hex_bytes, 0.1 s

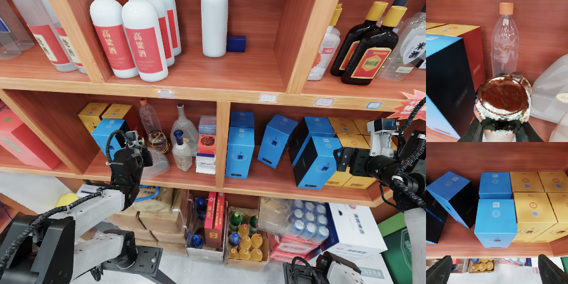R 408 418 338, 10 54 84, 99 -1 -11, 94. L -289 553 488, -14 20 97, 99 1 14, 34. Camera 734, 0 73 68, 100 0 0

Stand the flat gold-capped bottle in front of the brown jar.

80080080080080080000079F7FE7F98027B980DFFF
